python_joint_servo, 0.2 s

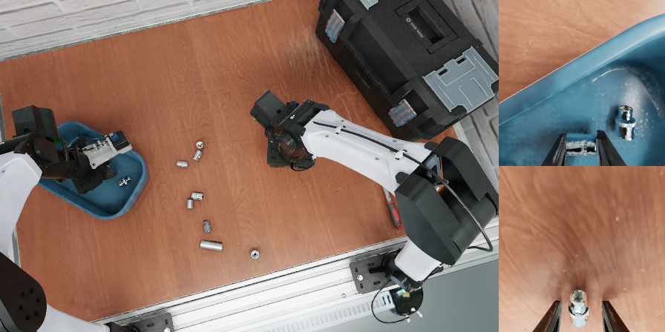R joints 29 112 72 -50 0 48, 298 -135 16, -2 -1 -100, -32 -95 1, 40. L joints 3 116 78 -49 15 75, 383 281 26, 7 -26 -96, -96 -28 1, 25. Camera 153 -1 768, 20 -6 -98, -25 -97 0
right.servo_j([0.513, 1.956, 1.249, -0.871, 0.005, 0.835])
right.gripper.move(0.040)
left.servo_j([0.050, 2.022, 1.369, -0.857, 0.266, 1.303])
left.gripper.move(0.025)

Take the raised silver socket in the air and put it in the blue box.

right.gripper.move(0.041)
left.servo_j([0.047, 2.013, 1.371, -0.871, 0.263, 1.291])
left.gripper.move(0.038)
